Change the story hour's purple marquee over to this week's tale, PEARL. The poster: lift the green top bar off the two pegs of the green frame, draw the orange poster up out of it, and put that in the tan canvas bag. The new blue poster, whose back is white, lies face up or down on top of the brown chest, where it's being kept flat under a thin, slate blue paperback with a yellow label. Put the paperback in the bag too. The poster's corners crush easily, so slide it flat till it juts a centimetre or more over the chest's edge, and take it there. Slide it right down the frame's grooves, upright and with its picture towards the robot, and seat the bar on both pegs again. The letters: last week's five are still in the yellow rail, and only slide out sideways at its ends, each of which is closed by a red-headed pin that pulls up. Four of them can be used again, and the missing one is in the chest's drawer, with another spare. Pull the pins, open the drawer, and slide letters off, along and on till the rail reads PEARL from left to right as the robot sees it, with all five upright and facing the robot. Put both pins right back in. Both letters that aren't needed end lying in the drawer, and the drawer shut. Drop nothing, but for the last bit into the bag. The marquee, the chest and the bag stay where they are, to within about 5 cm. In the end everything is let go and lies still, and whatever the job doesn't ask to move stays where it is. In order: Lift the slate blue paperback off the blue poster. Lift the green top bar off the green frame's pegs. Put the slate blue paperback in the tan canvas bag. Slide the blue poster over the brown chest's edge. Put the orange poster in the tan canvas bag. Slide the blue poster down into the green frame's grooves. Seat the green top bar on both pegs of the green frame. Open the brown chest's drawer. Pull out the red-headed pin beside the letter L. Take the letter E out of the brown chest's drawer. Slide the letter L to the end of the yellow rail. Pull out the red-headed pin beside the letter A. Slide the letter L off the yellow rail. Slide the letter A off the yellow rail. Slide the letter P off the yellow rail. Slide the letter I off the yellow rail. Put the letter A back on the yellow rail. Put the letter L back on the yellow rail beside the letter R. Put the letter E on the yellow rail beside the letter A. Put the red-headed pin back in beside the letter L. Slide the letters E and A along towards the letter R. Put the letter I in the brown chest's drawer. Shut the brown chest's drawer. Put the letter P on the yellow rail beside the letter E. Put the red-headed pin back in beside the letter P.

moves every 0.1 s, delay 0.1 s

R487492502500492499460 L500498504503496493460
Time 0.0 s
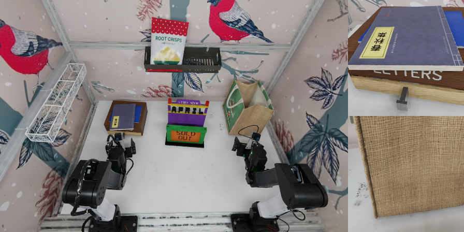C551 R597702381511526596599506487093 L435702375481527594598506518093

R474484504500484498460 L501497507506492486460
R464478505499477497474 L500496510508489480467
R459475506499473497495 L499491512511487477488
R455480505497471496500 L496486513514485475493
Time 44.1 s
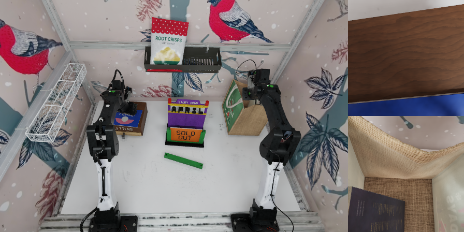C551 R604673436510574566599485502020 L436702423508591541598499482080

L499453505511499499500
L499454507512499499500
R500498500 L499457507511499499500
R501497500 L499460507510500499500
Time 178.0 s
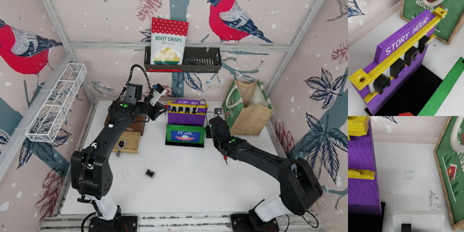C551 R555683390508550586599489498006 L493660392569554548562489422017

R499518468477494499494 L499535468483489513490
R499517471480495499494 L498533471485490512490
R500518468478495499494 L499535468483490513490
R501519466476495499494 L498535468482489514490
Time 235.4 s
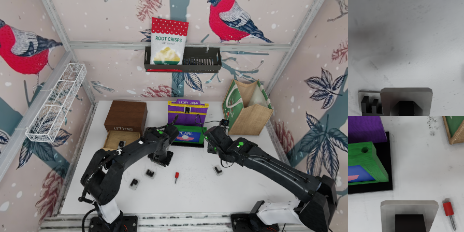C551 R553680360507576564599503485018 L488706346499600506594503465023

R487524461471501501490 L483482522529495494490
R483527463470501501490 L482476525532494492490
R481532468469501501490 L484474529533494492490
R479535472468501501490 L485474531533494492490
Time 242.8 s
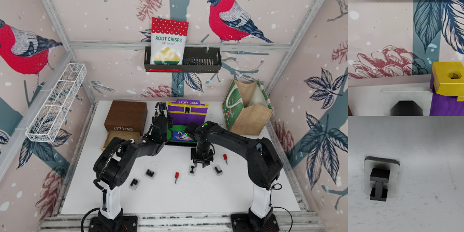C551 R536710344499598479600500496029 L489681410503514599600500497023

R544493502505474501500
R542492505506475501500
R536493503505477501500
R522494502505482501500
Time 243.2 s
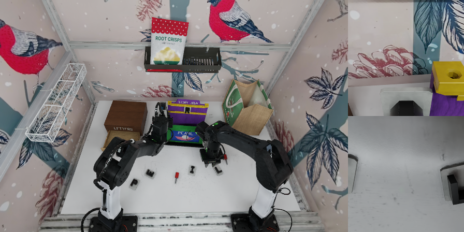C551 R548709345503598480599500516029 L489681410503514599600500497023

R518496502504484501500
R517496502504486500500
R518496502504488501500
R517495503504490501500
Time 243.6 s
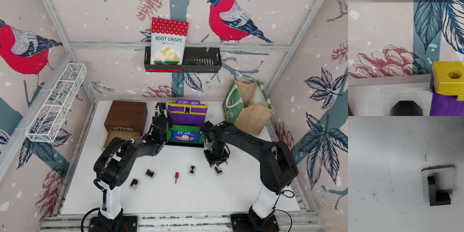C551 R554709345505598482596500529029 L489681410503514599600500497023

R515495502504491501500
R513496502504491501500
R513497501504492501500
R512496502504492501500
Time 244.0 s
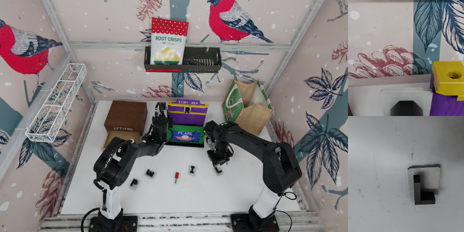C551 R558709345506598483593500536029 L489681410503514599600500497023

R509496502504494501500
R506496502504495501500
R504496501504497501500
R503497501503498500500
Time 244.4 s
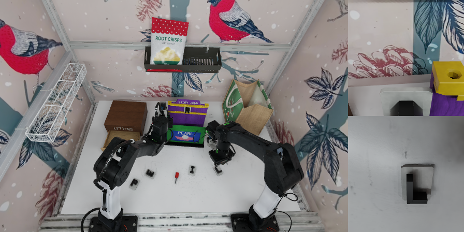C551 R559709346506598483592501540029 L489681410503514599600500497023

R503496501503498500500
R503496501503498501500
R502497501503499501500
R502498501
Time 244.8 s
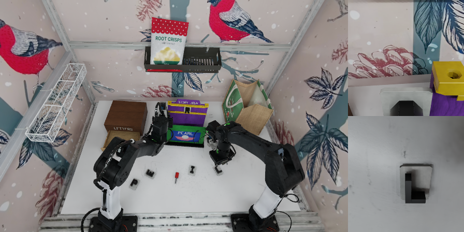C551 R560708346506599485591500541029 L489681410503514599600500497023

hold
hold
hold
hold
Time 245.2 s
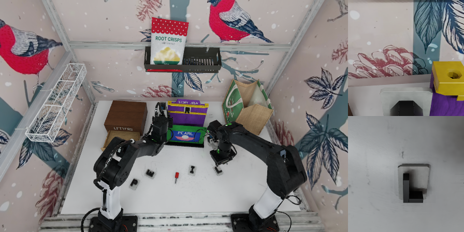C551 R560707346506599487591500541029 L489681410503514599600500497023

hold
R500515499499500499500 L500497497501500499490
R501528498498500499500 L499495494
R500527498 L499495494
R499529501 L502498496
R498528505 L503499499
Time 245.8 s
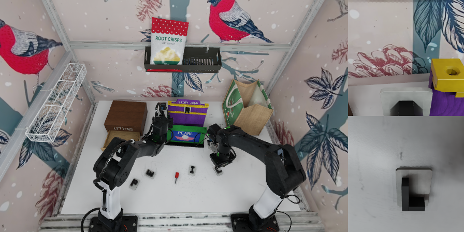C551 R561713345507599485591500541029 L490681410503515599600500496023

R498527504 L501500502
R498524503 L499501504
R498520503 L500501505
R498518503 L500501506
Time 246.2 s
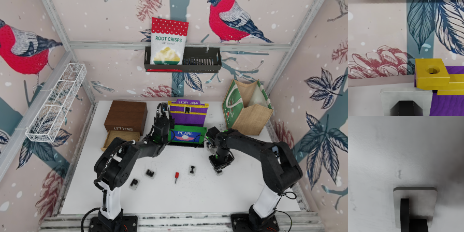C551 R561720345507599486591500541029 L492681409506514599600500494023

R499517502 L499501507
R499514501 L499502506
R500510500 L499503505
R500507500 L499503505499497500490
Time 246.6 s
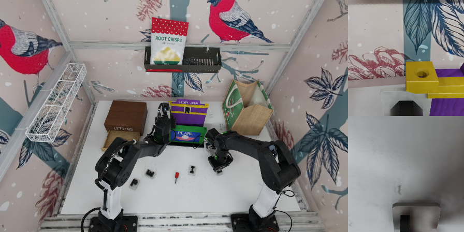C551 R561723346506599487591500541029 L494680410506513599600500494023

R500506499 L501503504499497500490
R500506498499499499500 L503503503499497500490
R500506498 L502503503500497500490
R500505498 L500503503500497500490
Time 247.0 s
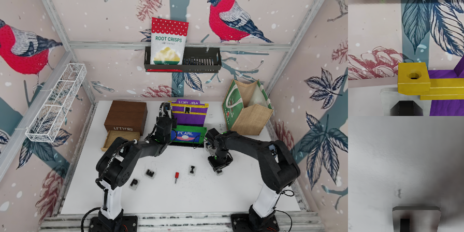C551 R560723346506599487591500541029 L495680410506514599600500494023

R500503499 L497503503500497500490
R499500499 L497502503500497500490
L497502503500497500490
L496502503500497500490
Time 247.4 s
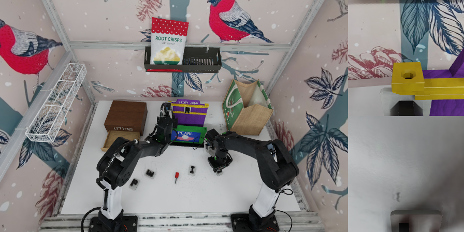C551 R561724346507599486591500541029 L496680410506514599600500494023

L496503503
L496502503
L496502503
L496501503
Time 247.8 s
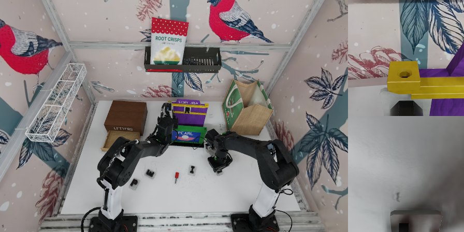C551 R561724346507599486591500541029 L496681410505514599600500495023

L496501503
L498501502
L498501502
L498501502
L498501501
L498501501
L498501501
L498501501
L498501501
L498501501
L498501501
R500499501500501501471 L501501500500500501509
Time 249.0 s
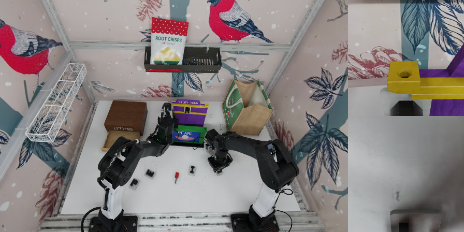C551 R561724346507599486591500541029 L496681410505513599600500495023

R500499501501501501471 L504501500500501501500
R499499501501500501488 L507501499500502501500
R500500504502500500494 L510501498
R500500503502500500494 L510501498
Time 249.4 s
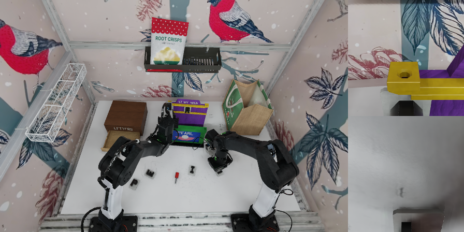C551 R561724345507599485591500542006 L496681410505513599600500496023

R499500502501500500494 L509501498
R498485503502500501494 L509501497499503501500
R498470503502501502494 L508501496499503501500
R498460503503501502494 L508501496499503501500
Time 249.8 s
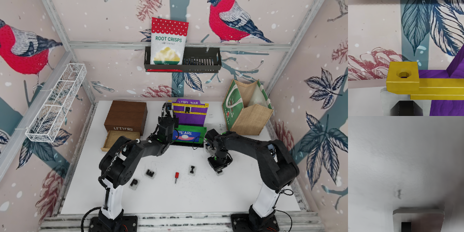C551 R561723346507599487591500542006 L497681411504513599600500496023

R506462490504501501494 L508501496499503501514
R516471474503502500494 L508501496499503501507
R521481466501502498494 L506501497
R525489461503503498494 L503498497
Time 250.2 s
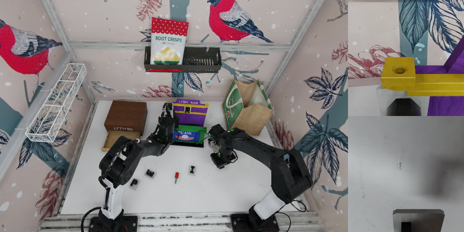C551 R562711345503600495591500542006 L497682411505515599600500494032

R526494462506504499494 L503496498
R522498470505504499494 L502496498
R518493482511505501494 L505496498
R517491491515507502494 L508496498
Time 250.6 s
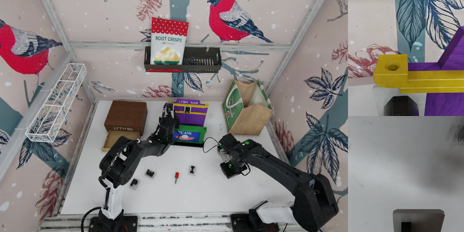C551 R569707334502600503592497540006 L498682410507515599600500493031

R517490498519508502494 L511497499
R514486507522509503494 L513497499
R509486517523509503494 L517497499
R507487522524509503494 L514500499
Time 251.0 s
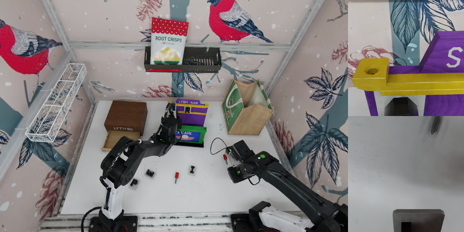C551 R574703332498597523594494534006 L502681410508514599600500492031

R505486527525509503494 L510502501
R504484531525509503494 L508503501
R502482535526509504494 L508503501
R500480538527509504494 L508503500
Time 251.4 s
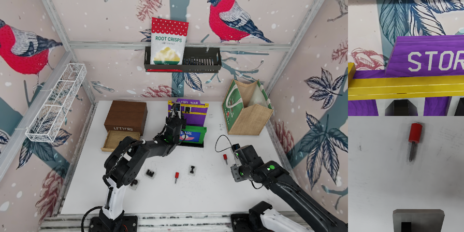C551 R576698337497589545596490526006 L508680409510514599600500490031

R499479540528508505494 L504503501
R498477542529508505494 L500503501
R497476545529508505494 L496503502
R495475547530508505494 L495503502
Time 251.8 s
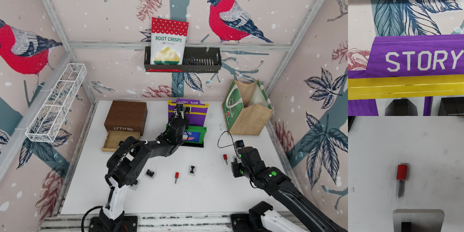C551 R577695346498576565598488517006 L510681409510514599600501490031

R494473549530508506494 L496503502
R493471550530508506494 L496502502
R492469551529507506494 L496502502
R491469551528506506494 L497501501
